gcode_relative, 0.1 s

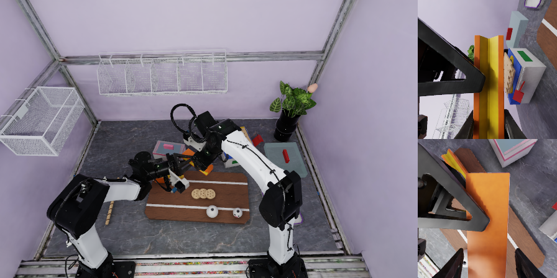R 340 -39 186, 16 32 -93, 77 -63 -9, 58. L 357 4 173, 35 -94 -3, -2 3 -100, 28. Camera -118 -63 881, 64 -1 -77, -2 -100 -1

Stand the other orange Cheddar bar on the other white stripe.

T1 G91 G1 X0.5 Y0.0 Z0.2 A0.0 B0.0 C0.0 S59.6
T2 G91 G1 X0.2 Y-0.5 Z0.0 A0.0 B0.0 C0.0 S0.0
